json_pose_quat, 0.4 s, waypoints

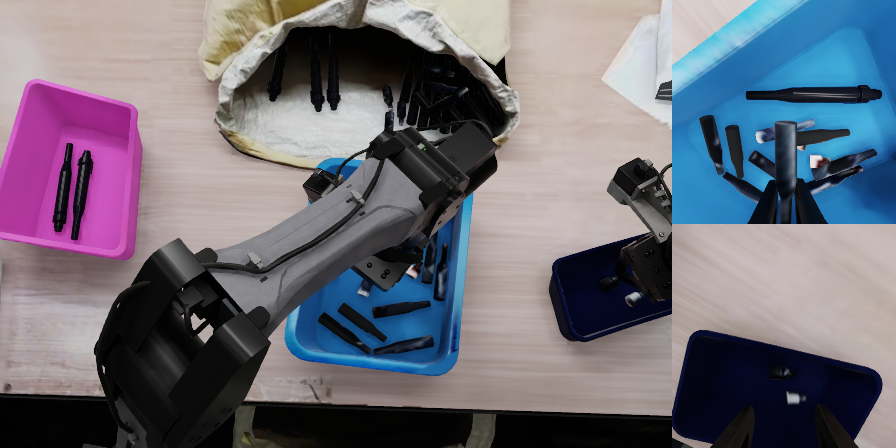R 352 -293 87, 18 15 -97, 62 -79 -1, 44. L 304 15 89, 4 8 -100, 88 -48 -1, 14. Camera 54 29 812, 37 6 -93, 16 -99 0
{"right": {"position": [0.352, -0.293, 0.087], "rotation": [0.042, -0.938, -0.325, -0.112], "gripper": 0.044}, "left": {"position": [0.304, 0.015, 0.089], "rotation": [0.025, -0.860, -0.509, -0.037], "gripper": 0.014}}

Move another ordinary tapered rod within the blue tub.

{"right": {"gripper": 0.045}, "left": {"position": [0.248, -0.018, 0.068], "rotation": [-0.025, -0.852, -0.520, 0.053], "gripper": 0.000}}
